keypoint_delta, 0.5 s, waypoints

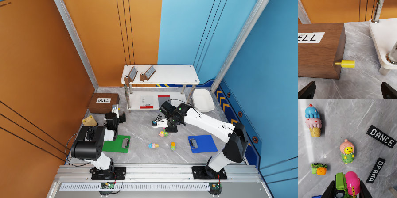R 128 723 372, -13 98 15, -2 -16 99, 35. L -234 782 531, -8 37 93, 99 9 5, 96. Camera 863, 1 76 65, 100 -1 0

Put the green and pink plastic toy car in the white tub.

R676486545480483584506493507 L500500500
